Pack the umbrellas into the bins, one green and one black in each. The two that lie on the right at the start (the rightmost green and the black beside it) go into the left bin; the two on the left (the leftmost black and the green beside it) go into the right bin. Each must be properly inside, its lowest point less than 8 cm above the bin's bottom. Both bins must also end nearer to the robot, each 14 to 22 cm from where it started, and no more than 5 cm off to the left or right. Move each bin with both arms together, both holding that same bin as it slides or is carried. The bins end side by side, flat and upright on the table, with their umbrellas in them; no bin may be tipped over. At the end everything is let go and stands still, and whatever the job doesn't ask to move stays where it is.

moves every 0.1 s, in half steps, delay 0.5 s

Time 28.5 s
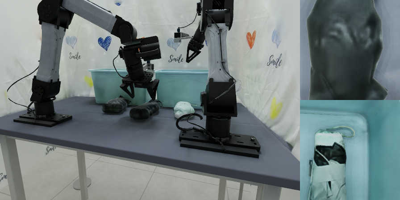C512 R552496473463589528522480595076 L498533419520591537587501452094

L504556518
L502542514
L497534511
L495530510
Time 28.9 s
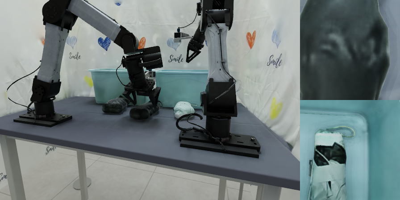C512 R552496473463589528522480595076 L500541421520591537587501451094

L490530509
L488530510498498507460
L488530510498498507460
L492526507499498504460
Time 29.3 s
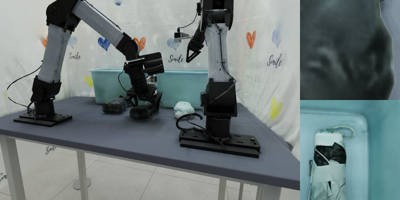C512 R552496473463589528522480595076 L501545423521590537587500451094

L491524505499498504460
L491522505499498504460
L491522505499498504460
L489506499
